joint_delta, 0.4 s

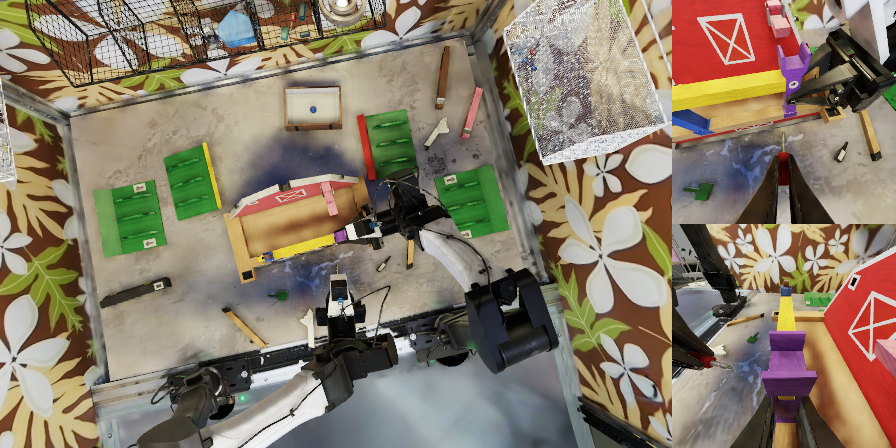R joints 10 101 47 -13 -73 -68, 276 -87 108, -7 96 -27, 100 7 1, 19. L joints -83 105 69 -35 -53 -65, 180 -61 122, 81 -11 -57, -14 -99 -1, 11. Camera 248 -70 867, 8 -2 -100, -21 -98 0

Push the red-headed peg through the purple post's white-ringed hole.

R500502503494500500481 L498570622321441326489
